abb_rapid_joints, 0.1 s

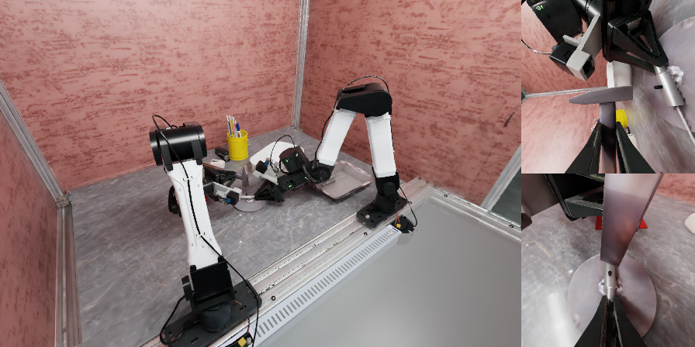R joints 42 110 32 47 -11 -5, 289 3 23, 49 70 -52, 82 -58 0, 11. L joints -12 119 40 66 67 104, 349 68 100, 17 -98 -10, 2 10 -99, 21. Camera -270 375 561, 69 -47 -55, -57 -82 0
T_ROB_R: MoveAbsJ [42.2,110.2,31.6,46.9,-10.8,-4.9], vmax, fine, tool0;
T_ROB_R: g_MoveTo 11.4;
T_ROB_L: MoveAbsJ [-11.6,118.8,40.5,65.7,67.2,104.2], vmax, fine, tool0;
T_ROB_L: g_MoveTo 21.4;

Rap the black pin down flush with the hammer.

T_ROB_R: g_MoveTo 0.0;
T_ROB_L: MoveAbsJ [-11.5,132.9,40.8,78.7,67.1,104.0], vmax, fine, tool0;
T_ROB_L: g_MoveTo 0.0;
